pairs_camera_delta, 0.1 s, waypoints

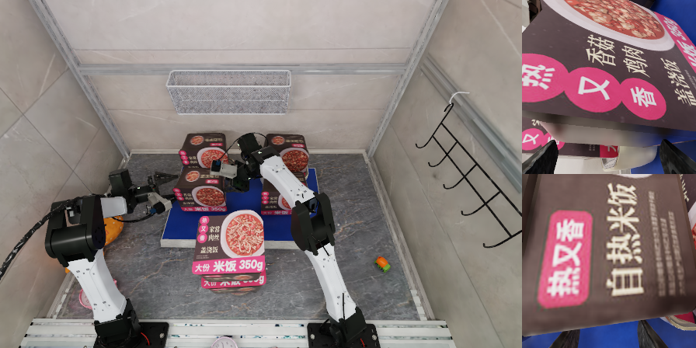R -121 38 926, -66 40 64, 2 -84 55, 49. L -309 47 934, 91 -23 36, 0 84 55, 83. Camera 875, 0 -64 -77

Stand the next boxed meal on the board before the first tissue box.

R: position x=-33 y=+6 z=-10 rotation rx=+2.7 ry=-8.4 rz=+1.0 grip=-1 | L: position x=+21 y=+21 z=+0 rotation rx=-1.2 ry=+4.1 rz=+2.5 grip=+1
